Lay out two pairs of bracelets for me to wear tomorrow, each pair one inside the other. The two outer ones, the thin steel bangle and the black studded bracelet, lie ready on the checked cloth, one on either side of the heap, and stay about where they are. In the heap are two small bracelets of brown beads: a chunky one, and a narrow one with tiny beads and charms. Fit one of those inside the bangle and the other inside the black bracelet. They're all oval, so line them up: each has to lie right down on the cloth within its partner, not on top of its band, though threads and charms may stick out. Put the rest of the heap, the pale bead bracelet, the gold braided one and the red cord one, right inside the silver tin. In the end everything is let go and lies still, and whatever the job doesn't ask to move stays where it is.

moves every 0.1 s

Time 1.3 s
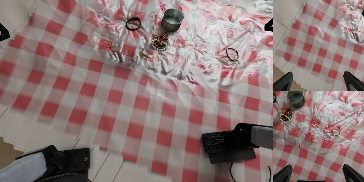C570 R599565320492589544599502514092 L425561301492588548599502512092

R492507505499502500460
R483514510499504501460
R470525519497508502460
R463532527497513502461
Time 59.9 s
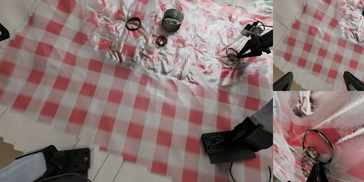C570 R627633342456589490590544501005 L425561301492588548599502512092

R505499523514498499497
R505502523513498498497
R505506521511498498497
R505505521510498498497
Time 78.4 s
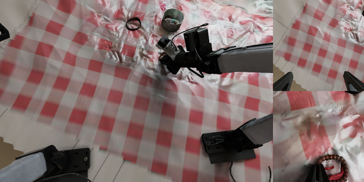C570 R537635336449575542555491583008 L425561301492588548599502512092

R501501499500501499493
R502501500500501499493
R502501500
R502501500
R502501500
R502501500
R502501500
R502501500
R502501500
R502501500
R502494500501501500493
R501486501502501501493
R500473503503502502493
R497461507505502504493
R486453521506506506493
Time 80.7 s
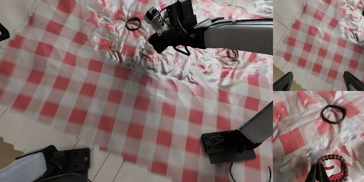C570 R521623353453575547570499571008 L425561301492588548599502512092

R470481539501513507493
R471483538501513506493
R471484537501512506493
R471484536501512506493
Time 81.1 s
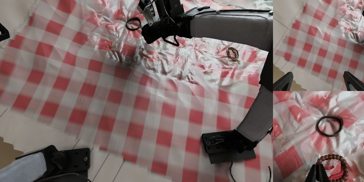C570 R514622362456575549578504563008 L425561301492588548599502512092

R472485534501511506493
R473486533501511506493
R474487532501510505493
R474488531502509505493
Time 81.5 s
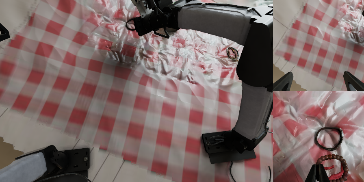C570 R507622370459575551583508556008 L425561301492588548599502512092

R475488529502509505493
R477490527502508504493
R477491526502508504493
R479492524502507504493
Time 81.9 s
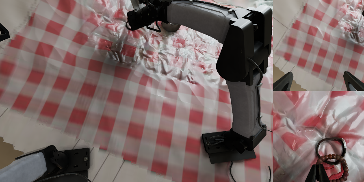C570 R502623377461576552586510550008 L425561301492588548599502512092

R480494522502506504493
R483499519502505503493
R484503518502504502493
R488506513502503501493
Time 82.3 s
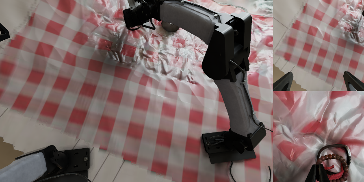C570 R498626382462577552588511547008 L425561301492588548599502512092

R490507510503502501493
R492500507503502502493
R491493508505502503493
R491490509505502503493
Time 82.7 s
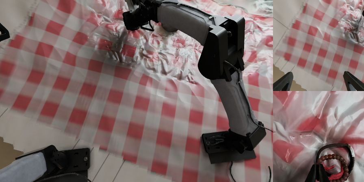C570 R499629381464578551588511546008 L425561301492588548599502512092

R491490509505501503493
R490490509505501503493
R490490509506501503494
R491490508505501503493
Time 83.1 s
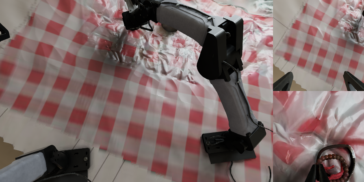C570 R498629382464578552588511545008 L425561301492588548599502512092

R493490507505501503493
R494490508504501503493
R497492507504501502493
R498494505503500502493
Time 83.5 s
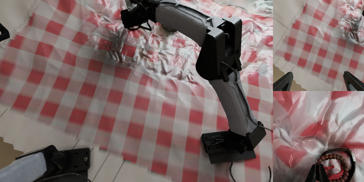C570 R496627383463575554589511545008 L425561301492588548599502512092

R499498502
hold
R501502499
R502503498
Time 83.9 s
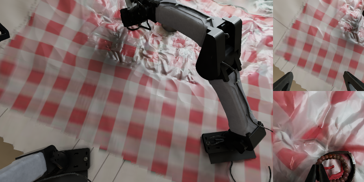C570 R496627384462574556588511545008 L425561301492588548599502512092

R502503498
R502502498
hold
hold
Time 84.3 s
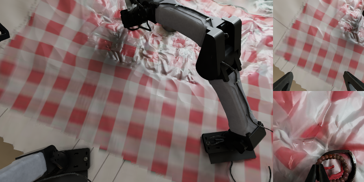C570 R496628384463575555589511545008 L425561301492588548599502512092

R501498499
R501497500
R500497500
R500496500
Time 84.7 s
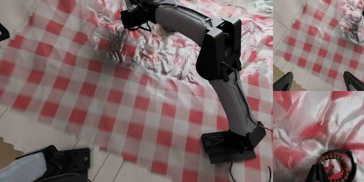C570 R496628383463575555589511545008 L425561301492588548599502512092

R500496500
R500496500
R502498501500497500494
R503499501500495499494
R504502501499494499494
R506505502499494499494
R506509502498495499494
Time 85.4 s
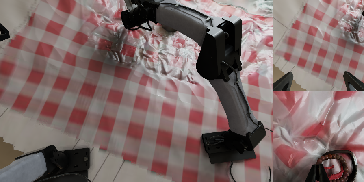C570 R496629384461575553586511549008 L425561301492588548599502512092

R505512501498497498494
R504511501498497499494
R504510501
R505510502
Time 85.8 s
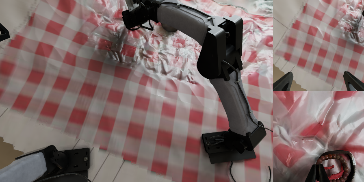C570 R497629384460575552586511551008 L425561301492588548599502512092

R507510504
R507510504
R507510504
R505510502
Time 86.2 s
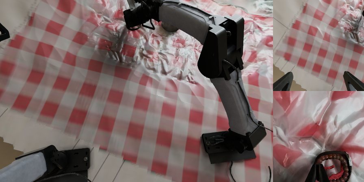C570 R498629385460575552585511551008 L425561301492588548599502512092

R503510501
R502510500
R502510500
R502510500
R503510500
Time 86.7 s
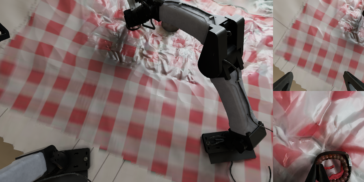C570 R498629385459575552585511551008 L425561301492588548599502512092

R503509501
R502509500
R501506499
hold
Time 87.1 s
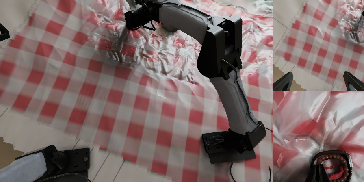C570 R499632385460576551585511551008 L425561301492588548599502512092

R499497499
R499497499
R499497500
R499498500
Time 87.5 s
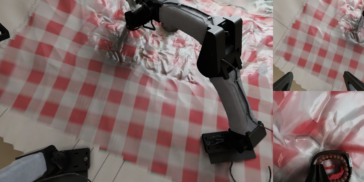C570 R499631385460576551585511551008 L425561301492588548599502512092

hold
hold
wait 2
R500500499500500499514
R499500499500500500505
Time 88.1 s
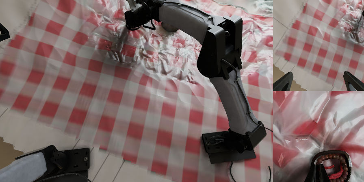C570 R499631385460576550585511551012 L425561301492588547599502512092

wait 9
R501491500501501500500
R501482500502501501500
R502470500503501502500
R503459499504501502500
R506451495504501503500
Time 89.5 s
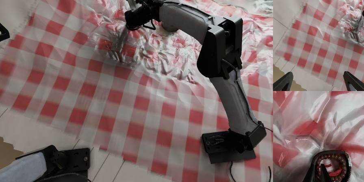C570 R499630385460576550585511551012 L425561301492588547599502512092

R510443491505501503500
R514441488505501503500
R515444487505500503500
R516452486505500503500
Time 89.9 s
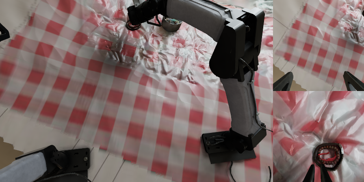C570 R503621380460577550585511552012 L425561301492588547599502512092

R517459486505500503500
R518461488505501503500
R519458490507501504500
R519456490508501505500
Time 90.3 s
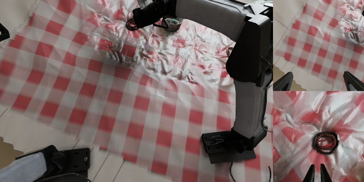C570 R509618373461579548585511551012 L425561301492588547599502512092

R520455489508500505500
R519455489508500505500
R519458488508500505500
R520461485507500505500
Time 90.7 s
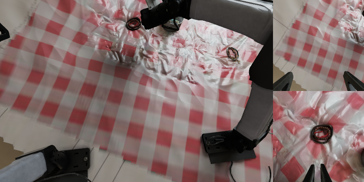C570 R516613367462578549586510550012 L425561301492588547599502512092

R520464484507499505500
R519464486507499505500
R517465488507499505500
R510468494507499505500
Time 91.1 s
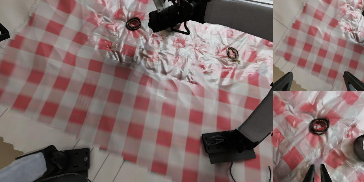C570 R522609361461578550586510550012 L425561301492588547599502512092

R505473498507499504500
R501476502506499504500
R501479501505499504500
R501478502505499504500
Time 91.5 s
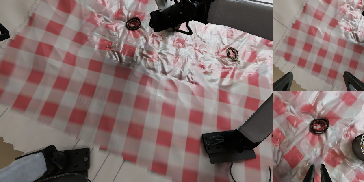C570 R522608361461577550585511551012 L425561301492588547599502512092

R501478502505499504500
R501480502505500503500
R500485502504500503500
R499493501
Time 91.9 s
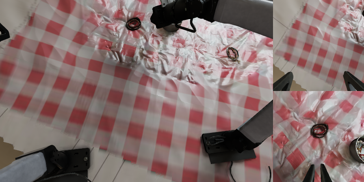C570 R522603362458573554585511552012 L425561301492588547599502512092

hold
R500504499
R500503499
R500503500
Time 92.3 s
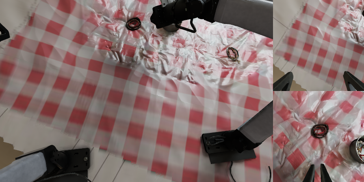C570 R522603361458573554585511552012 L425561301492588547599502512092

hold
hold
hold
hold
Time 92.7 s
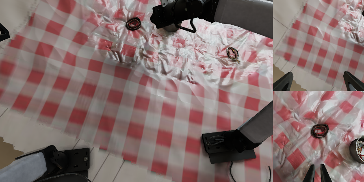C570 R522603361458573554585511552012 L425561301492588547599502512092

hold
hold
hold
hold
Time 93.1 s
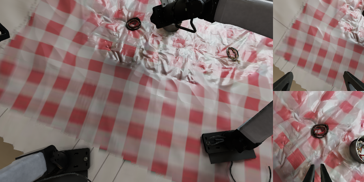C570 R522603361458573554585511552012 L425561301492588547599502512092

hold
hold
hold
hold
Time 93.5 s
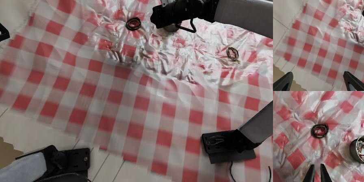C570 R522603361458573554585511552012 L425561301492588547599502512092

done
